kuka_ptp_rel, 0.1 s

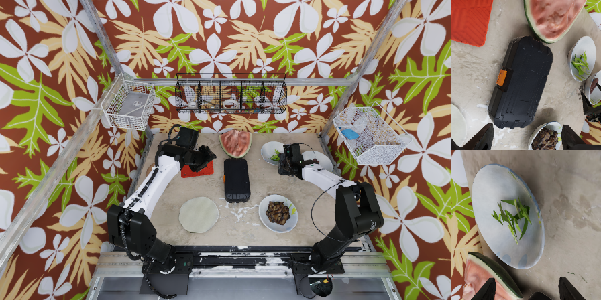R joints 13 97 62 -15 9 101, 438 -224 118, 65 0 -76, -76 1 -65, 56. L joints -17 88 83 -50 18 -51, 363 138 243, 43 -45 -78, 30 -75 59, 57. Camera -115 66 904, 63 0 -78, 0 -100 -1

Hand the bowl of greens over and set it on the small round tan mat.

R: PTP_REL {A1 0.11, A2 0.32, A3 0.03, A4 -0.28, A5 0.17, A6 0.46}
R: GRIP(55.7)
L: GRIP(56.0)
